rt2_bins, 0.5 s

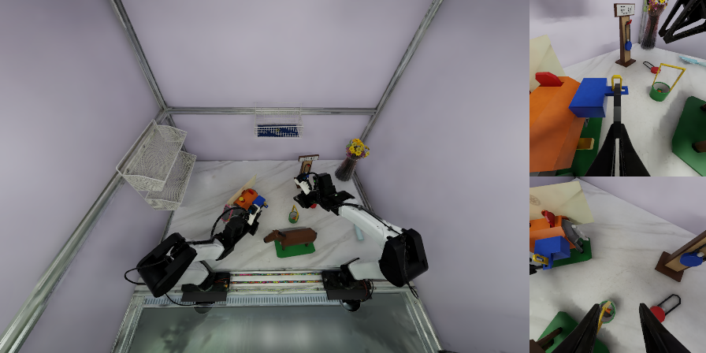R 343 -123 172, 54 45 -71, 63 -77 -1, 49. L 270 83 112, 74 -58 -33, -63 -78 -5, 5. Camera -125 63 892, 63 -2 -77, -1 -100 1

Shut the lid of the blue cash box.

0 129 118 135 128 128 118 123 128 128 128 128 128 128 255
